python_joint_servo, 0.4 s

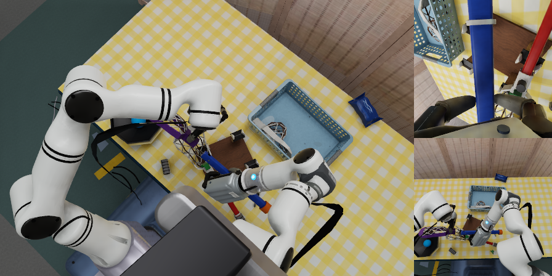R joints 118 -88 -55 -42 -123 98 -18, 334 14 198, 53 30 -79, -84 15 -51, 21, tips -10 79 127, -9 125 134, -15 89 80, -33 88 75, -52 93 72. L joints -102 -59 -17 -74 63 -71 321, 336 154 233, -77 5 -63, 63 9 -77, 24, tips -7 77 128, -5 126 136, 5 90 80, 22 91 75, 41 97 72. Camera 210 -18 1110, 17 16 -97, 67 -74 0
right.servo_j([2.053, -1.537, -0.958, -0.740, -2.146, 1.707, -0.311])
right.gripper.move(0.021)
right.move_thumb(-0.010, 0.079, 0.127)
right.move_index(-0.009, 0.125, 0.134)
right.move_middle(-0.015, 0.089, 0.080)
right.move_ring(-0.033, 0.088, 0.075)
right.move_little(-0.052, 0.093, 0.072)
left.servo_j([-1.788, -1.036, -0.304, -1.286, 1.096, -1.244, 5.607])
left.gripper.move(0.024)
left.move_thumb(-0.007, 0.077, 0.128)
left.move_index(-0.005, 0.126, 0.136)
left.move_middle(0.005, 0.090, 0.080)
left.move_ring(0.022, 0.091, 0.075)
left.move_little(0.041, 0.097, 0.072)

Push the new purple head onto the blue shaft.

right.gripper.move(0.000)
right.move_index(-0.009, 0.124, 0.134)
left.servo_j([-1.822, -1.077, -0.312, -1.240, 1.077, -1.288, 5.626])
left.gripper.move(0.000)
left.move_index(-0.005, 0.125, 0.136)
